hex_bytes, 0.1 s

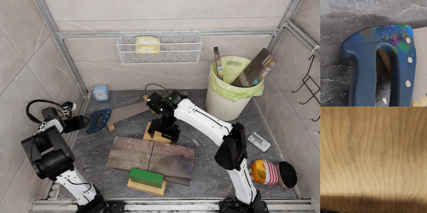R -5 698 392, -19 98 -9, 94 15 -31, 84. L -424 766 542, 29 67 68, 92 -40 0, 44. Camera 876, -1 77 64, 100 2 0

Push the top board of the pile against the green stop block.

7F97F78097F58147F2176800800800800800800872
